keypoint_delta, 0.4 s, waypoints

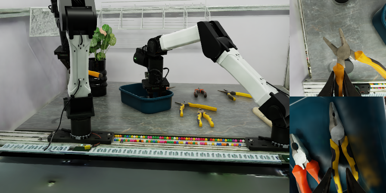R 45 369 1198, 0 97 24, 98 -5 21, 29. L -269 226 1117, 1 97 24, 100 1 -10, 17. Camera 394, 0 28 96, 100 0 0

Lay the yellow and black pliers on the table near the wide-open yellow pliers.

R500497502495496512486500509 L500500500482500502517500498
